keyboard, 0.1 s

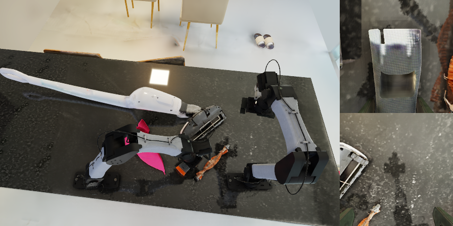R 381 786 461, 7 96 28, 98 -1 -19, 92. L 116 965 294, 21 97 10, 69 -7 -72, 48. Camera 989, 1 87 50, 100 -1 0

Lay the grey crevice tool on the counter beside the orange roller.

L> d2 r5 x11
